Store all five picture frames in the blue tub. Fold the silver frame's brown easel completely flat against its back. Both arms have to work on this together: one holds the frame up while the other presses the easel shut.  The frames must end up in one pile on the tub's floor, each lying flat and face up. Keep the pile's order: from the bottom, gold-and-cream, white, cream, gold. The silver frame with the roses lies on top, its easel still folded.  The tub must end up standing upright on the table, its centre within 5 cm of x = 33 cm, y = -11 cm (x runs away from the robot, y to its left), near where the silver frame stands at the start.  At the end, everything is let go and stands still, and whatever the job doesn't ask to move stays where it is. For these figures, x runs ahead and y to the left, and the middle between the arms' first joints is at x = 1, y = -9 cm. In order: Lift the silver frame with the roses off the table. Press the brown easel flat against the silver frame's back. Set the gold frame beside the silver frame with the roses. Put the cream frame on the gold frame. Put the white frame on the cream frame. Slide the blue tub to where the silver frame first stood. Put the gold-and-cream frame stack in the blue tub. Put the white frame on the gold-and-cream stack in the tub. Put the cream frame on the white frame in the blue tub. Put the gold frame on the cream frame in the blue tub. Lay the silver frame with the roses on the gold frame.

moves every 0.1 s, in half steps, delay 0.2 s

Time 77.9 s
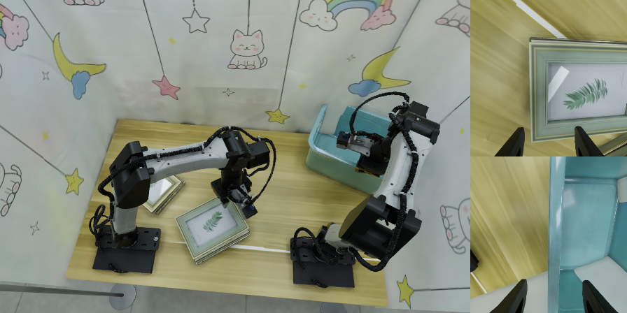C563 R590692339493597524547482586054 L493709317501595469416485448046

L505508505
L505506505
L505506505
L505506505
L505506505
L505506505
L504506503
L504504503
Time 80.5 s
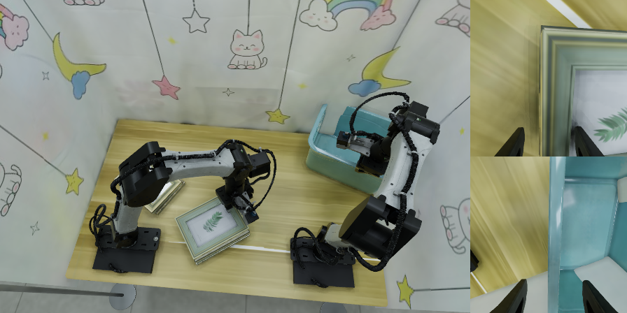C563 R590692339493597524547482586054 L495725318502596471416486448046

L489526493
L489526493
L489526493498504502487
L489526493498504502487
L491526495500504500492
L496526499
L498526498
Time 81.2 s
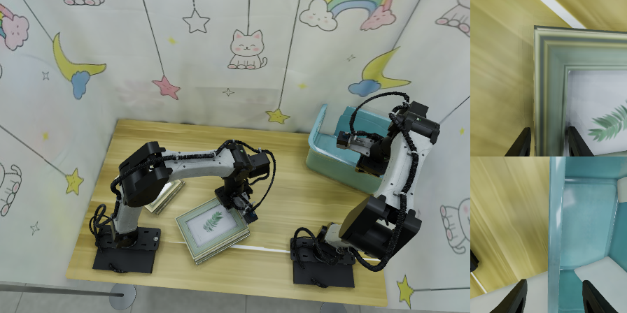C563 R590692339493597524547482586054 L494725317500595470416484448034

L498526498
L498526498502504498485
L498526498502504498485
L498528500502504498472
L498528500502504498473
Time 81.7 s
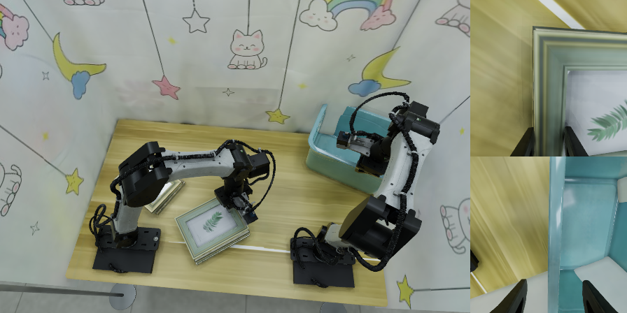C563 R590692339493597524547482586054 L494725317500595469416484448027

L496514501502506498473
L496500499502506498473
L496500499
L498500500502506498490
L498500500502504498490
L498500500502504498490
L498488500501506496490
L498478500502504498490
L498442500502506498490
L496410503502506498490
L473404510500492500490
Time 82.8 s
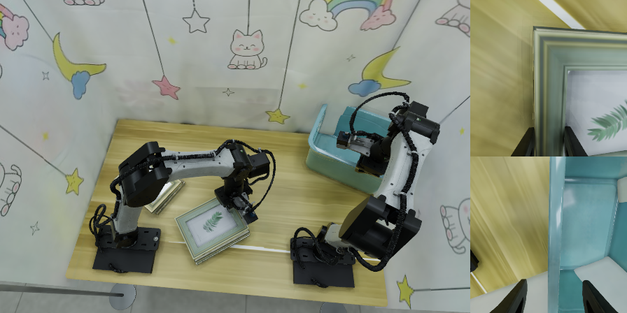C563 R590692339493597524547482586054 L495725317501595470416484448027

L443416514497478504490
L414440524493464507490
L404456537493452507490
L400474540493448507490
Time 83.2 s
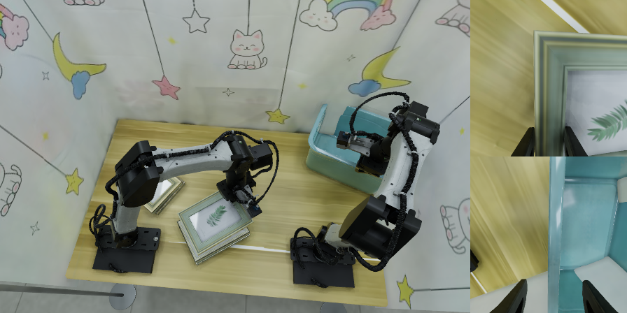C563 R590692339493597524547482586054 L495714322507596473419490443027

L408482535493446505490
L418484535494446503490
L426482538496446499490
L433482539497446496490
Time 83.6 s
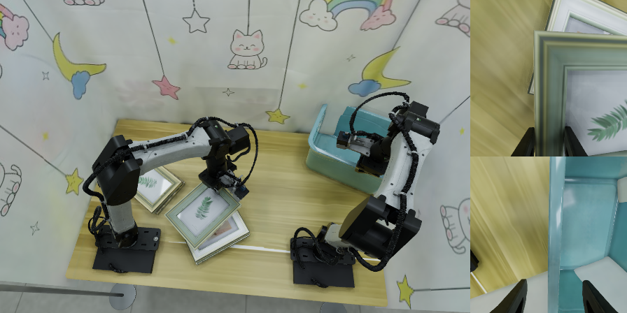C563 R590692339493597524547482586054 L481713329509596474438485423027

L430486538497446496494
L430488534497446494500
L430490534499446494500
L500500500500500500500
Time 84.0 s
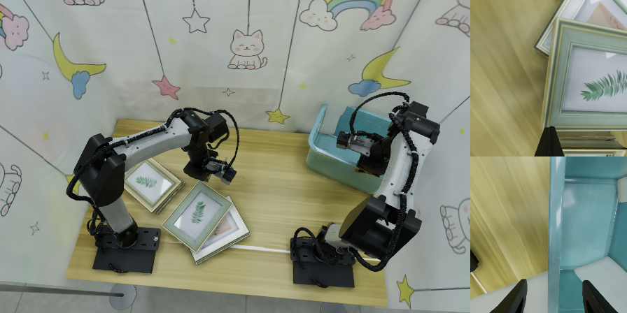C563 R590692339493597524547482586054 L470712337515596477462484409000

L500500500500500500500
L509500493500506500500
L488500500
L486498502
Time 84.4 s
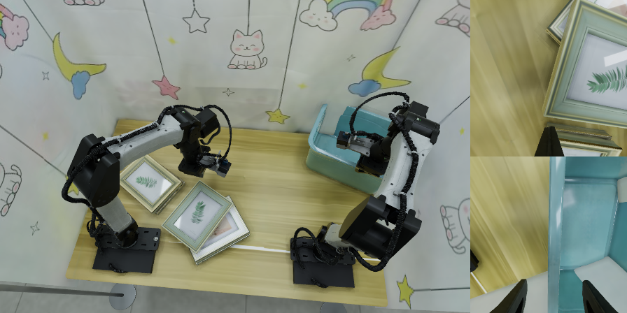C563 R590692339493597524547482586054 L468712338516596479468485406000

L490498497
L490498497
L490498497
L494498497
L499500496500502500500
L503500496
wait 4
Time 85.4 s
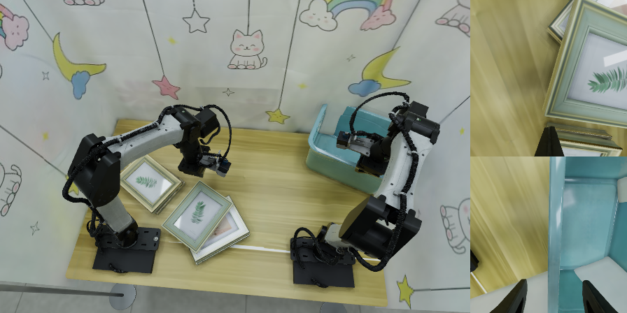C563 R590692339493597524547482586054 L468712338516596479469484406000

hold
L474500485503508494514
L449502468507516489514
L449502468505516489510
L443494465508522485514
L441496468509526481514
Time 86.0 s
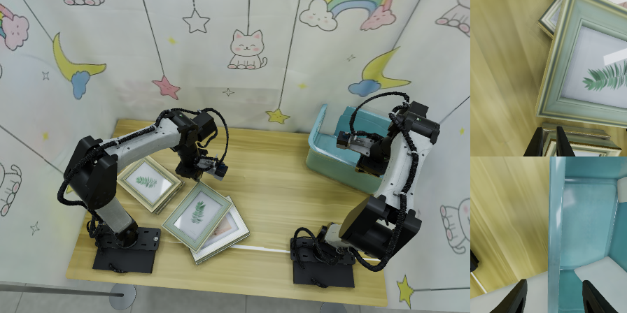C563 R590692339493597524547482586054 L463714334516596478466485407013

L449502467506522485508
L447500463506524481514
L446502457507528479514
L452504460504524483508
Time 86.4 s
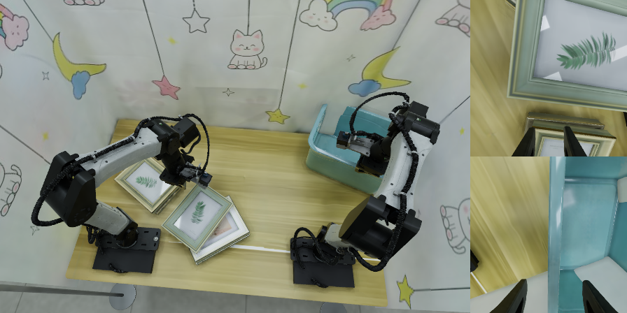C563 R590692339493597524547482586054 L456714331519596481459491409029

L460510461504524481510
L465522462502526482510
L469542464498520486505
L484546474500516488500
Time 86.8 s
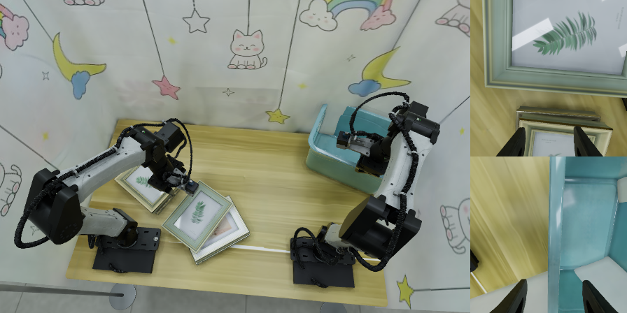C563 R590692339493597524547482586054 L447716327523596483450496413049

L504548487502512488500
L507550493502508488500
L518534487501506490500
L528520482499506490500
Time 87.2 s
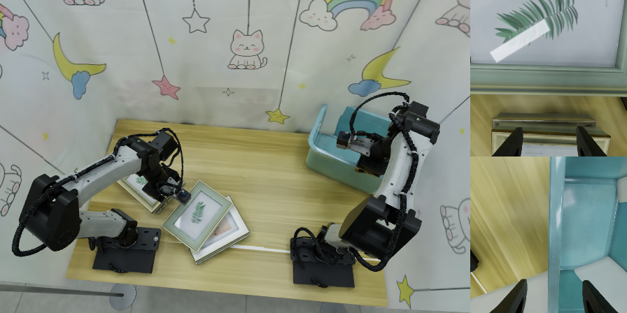C563 R590692339493597524547482586054 L444723324524595482446497416049

L533510475499504492500
L532508469495500493500
L530508468493496495500
L528508468493494495500
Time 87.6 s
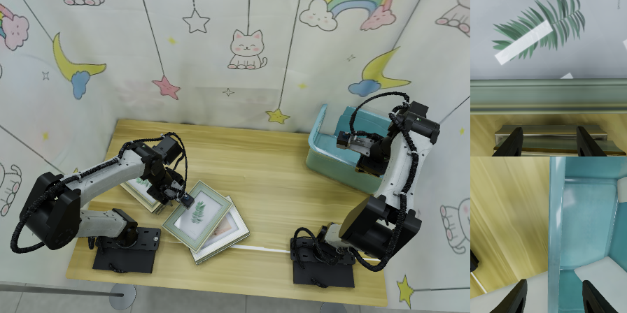C563 R590692339493597524547482586054 L448725323525595483443500418049

L530508466493494495500
L528508466493494495500
L528506468493494495500
L528506470495494495500
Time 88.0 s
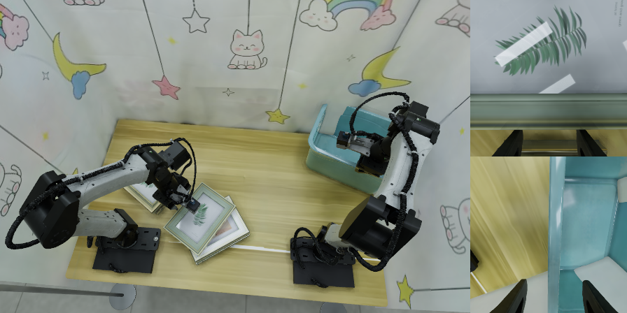C563 R590692339493597524547482586054 L453725320525595483442500418049

L519506475496494497500
L510506483496496497500
L497482492494496497500
L492456497496496497500
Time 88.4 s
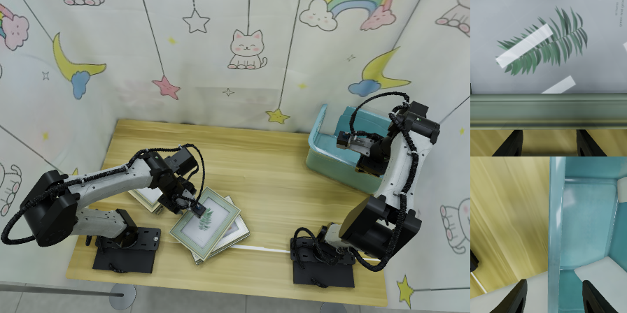C563 R590692339493597524547482586054 L456725317526595483443500418049

L506438499494498499500
L521426503494500501500
L542444500491500505500
L556470494486500514500
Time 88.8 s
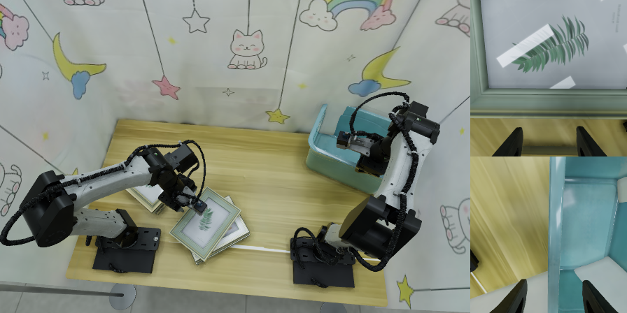C563 R590692339493597524547482586054 L459718320528595485444503417049

L541492488484498516500
L544494494486496516500
L540490499488494514500
L544488500490496513500
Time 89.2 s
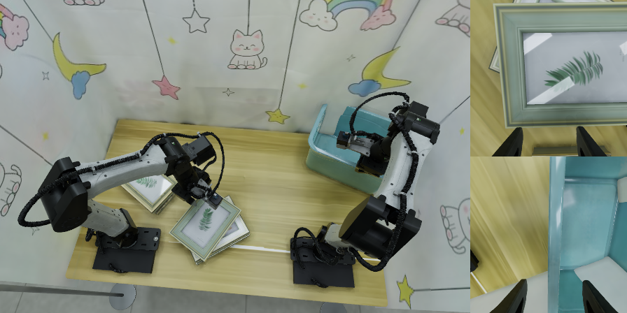C563 R590692339493597524547482586054 L468714321523595480443497418049

L524494497491496511500
L513494494491496511500
L509496493493498511500
L515494494493498511500
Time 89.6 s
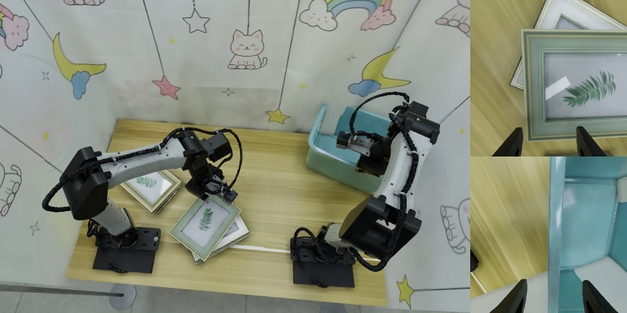C563 R590692339493597524547482586054 L477713322520595478444493418049

L511496494493500509500
L505496495493498509500
L501498496493498509500
L503498494493498509500
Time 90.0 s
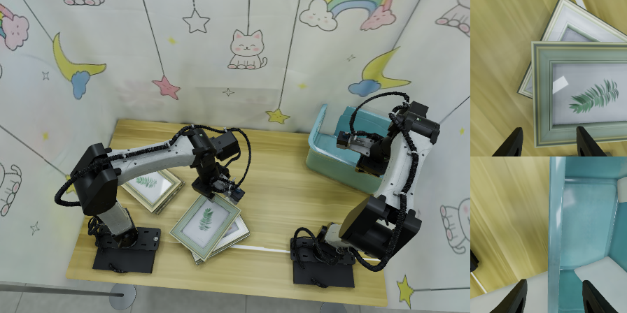C563 R590692339493597524547482586054 L482712323518596477444491418049

L503498494493500509500
L501498492495500509500
L495498491495500509500
L489498491495500507500
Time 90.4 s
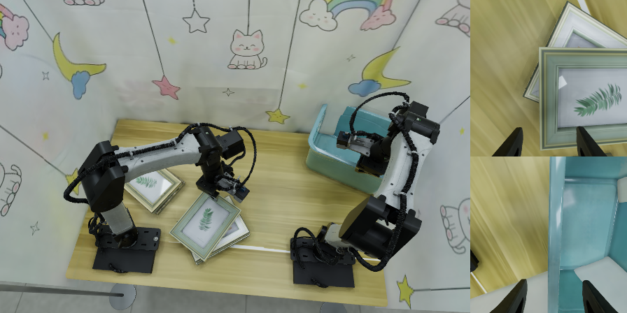C563 R590692339493597524547482586054 L485712324517596476444489418049

L487500492495500507500
L487500494495498507500
L487500494497498506500
L487500494497500506500
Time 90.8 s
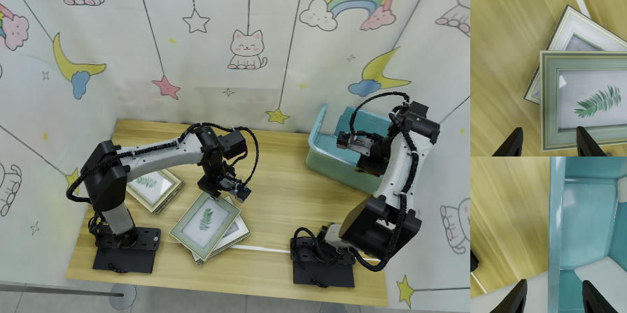C563 R590692339493597524547482586054 L485711323516596476444489418049

L487500494497500506500
L487500494497500506500
L487500494497500506500
L489500493497500504500
L489500493497500504500
L489500493497500504500
L489500493495500505500
L487522492497500504500
L487542492497502504500
L487564492497504504500
L491574495
L500558498
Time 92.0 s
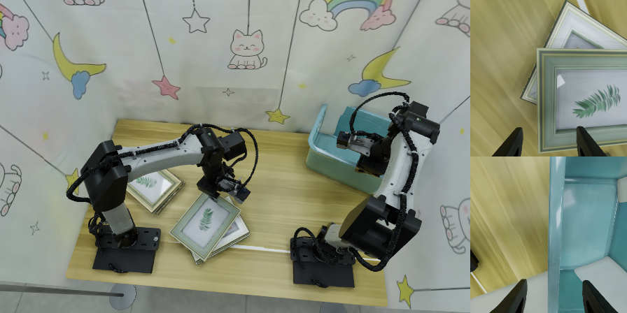C563 R590692339493597524547482586054 L483715322514596475445486418049

L502548502
L504542501
L502544500
L498546498
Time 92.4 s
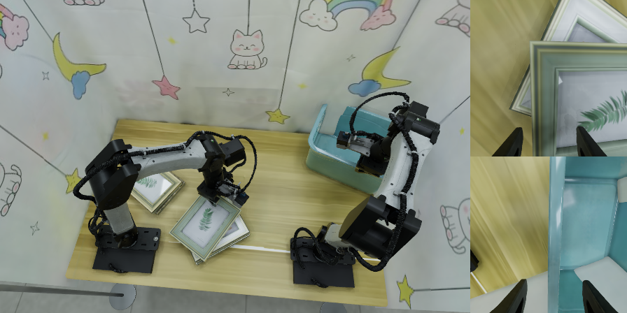C563 R590692339493597524547482586054 L483722322513596474445486418049

L498540498
L498530498
L498522498
L496522497
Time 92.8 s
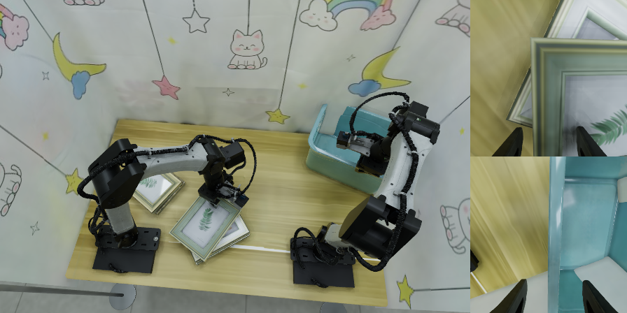C563 R590692339493597524547482586054 L483726322513596474445485418049

L496522497
L496522497
L496522497
L496522497
L496522497498504500484
L496522497498504500484
L498522500502504500491
L498524502
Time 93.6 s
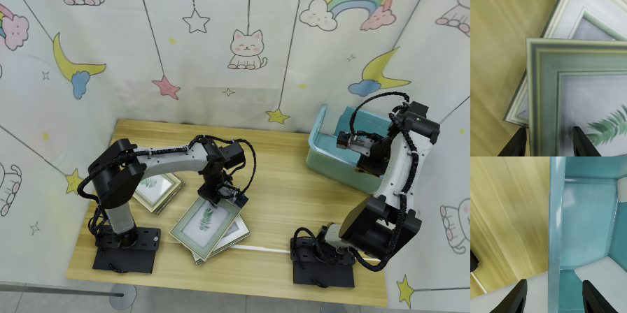C563 R590692339493597524547482586054 L483725321513595473445484418036

L496524503
L496524503
L496524503502504500484
L496524503502504500484
L492526501502504502471
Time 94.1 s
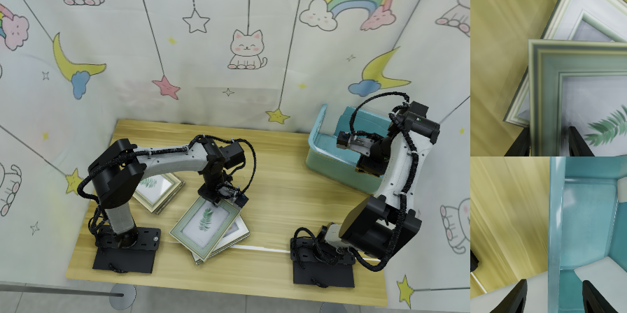C563 R590692339493597524547482586054 L483725322514595473445484418032

L492526501503504504473
L492526501503504504473
L492526501502504502473
L492526501
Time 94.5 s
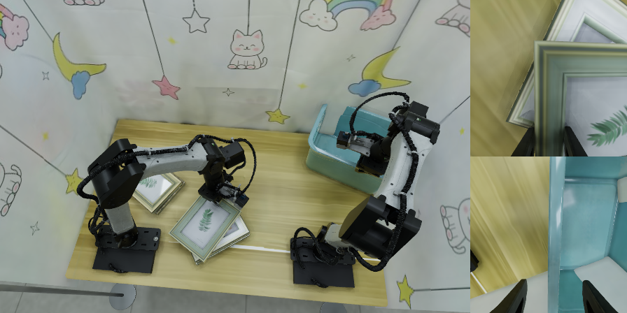C563 R590692339493597524547482586054 L483725322514595473445485418027

L492514501
L492500499
L492502499
L492502501
L494502501
L494502501
L494502501
L494502501
L494502501
L494502501
L494502501
L494502501
L494502501
L494502501
L494502501
L494492501
L494484501
L492466503
L491448505502502502490
L487430508502498502490
L481418509500494500490
L467422510498488500490
L456426516498482500490
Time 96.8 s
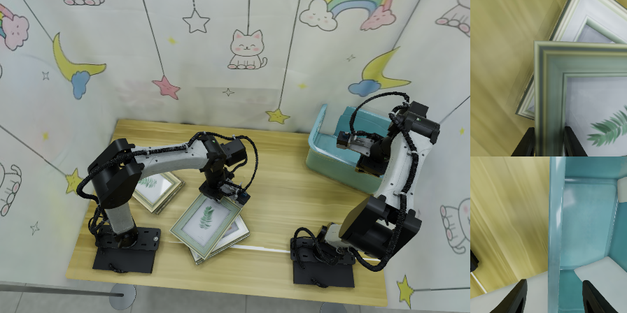C563 R590692339493597524547482586054 L484721323514596475445487418027

L447438525498474500490
L445450528496470501490
L444460532496466501490
L441470530496466503490
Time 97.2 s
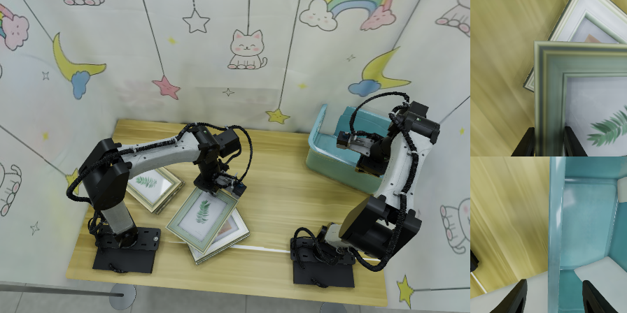C563 R590692339493597524547482586054 L480715327516596477452487413027

L439478526496464503490
L436482523494464503490
L436482523494464501490
L439480524496464501490
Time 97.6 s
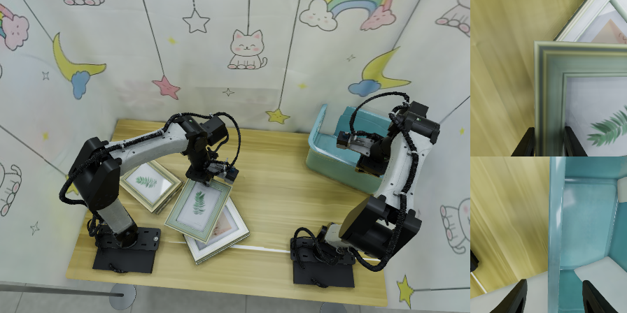C563 R590692339493597524547482586054 L474713334520596480467487406027

L440480522498464498490
L442482522498464498490
L440482520498464498490
L442482522500464498490
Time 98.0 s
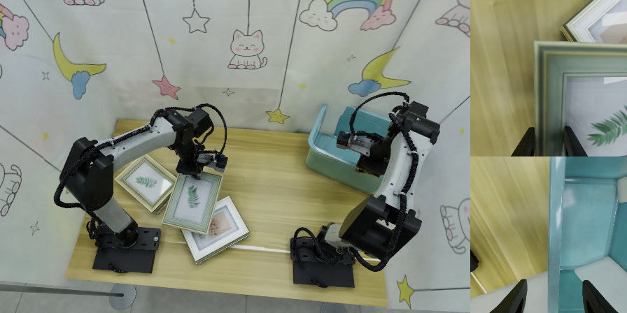C563 R590692339493597524547482586054 L464713340523596483487486402027

L442484520500464498490
L442484518499464496490
L440484518501464496490
L440484516501464496490
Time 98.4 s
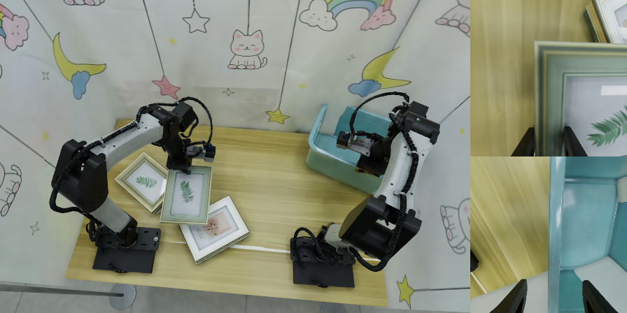C563 R590692339493597524547482586054 L456713344524596487505485401027

L442484516503466496490
L441484514503466496490
L439486512503466496490
L439486510503464496490
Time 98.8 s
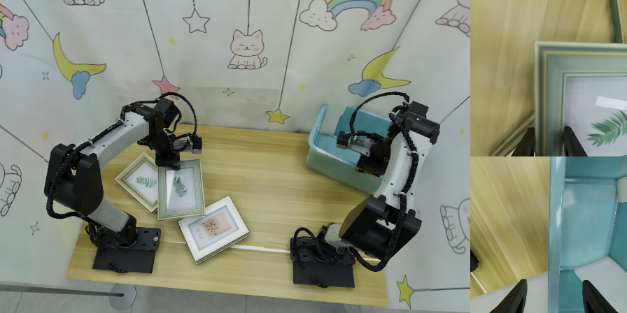C563 R590692339493597524547482586054 L447713347526596491522485404027

L437486509503464496490
L436486507503464496490
L434486505503466496490
L434486503504466497490
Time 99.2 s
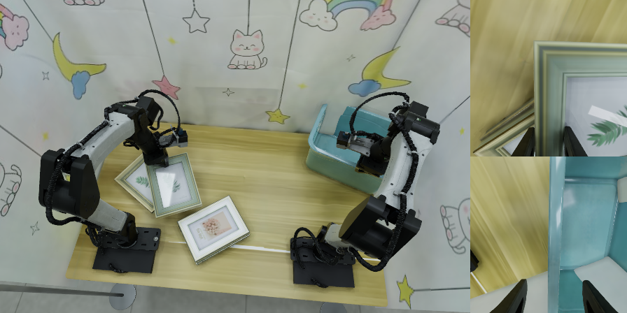C563 R590692339493597524547482586054 L436713350528596496540485410027

L433486499504466497490
L433486497504468497490
L433488495504468497490
L433490495504468497490
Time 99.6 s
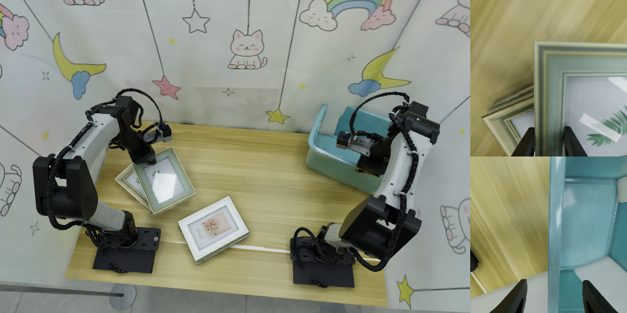C563 R590692339493597524547482586054 L426713351528596502556485418027

L434492493504470497490
L437494494504470497490
L445500495506474497490
L451508497506478497490
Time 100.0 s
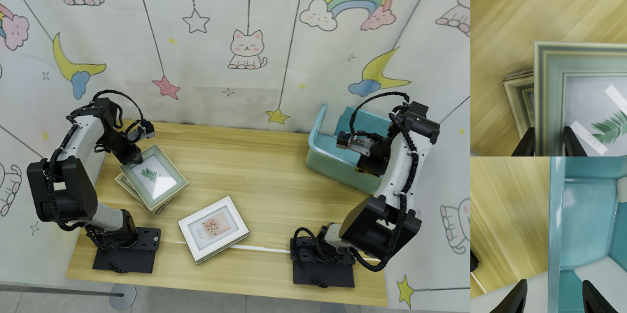C563 R590692339493597524547482586054 L415713351527596506571485431027

L463522497506484497490
L474526500506488499490
L484524500506494499490
L490524503
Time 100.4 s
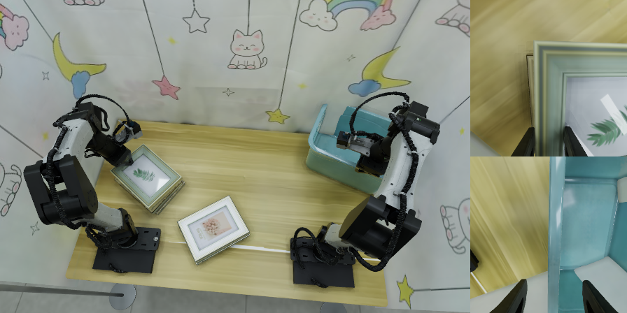C563 R590692339493597524547482586054 L408716351526596510578485439027

L492522503
L494522501
L494520499
L494514499
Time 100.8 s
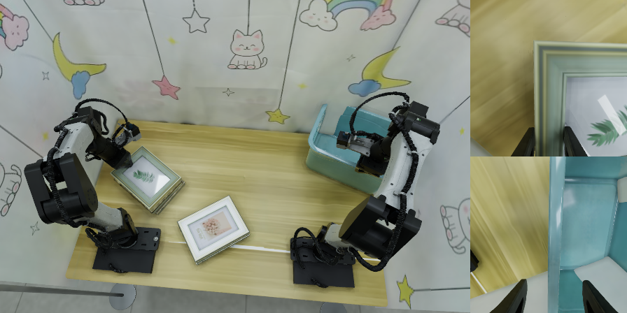C563 R590692339493597524547482586054 L407720351525596511579486440027

L496514499
L498514498
L500518498
L499512496
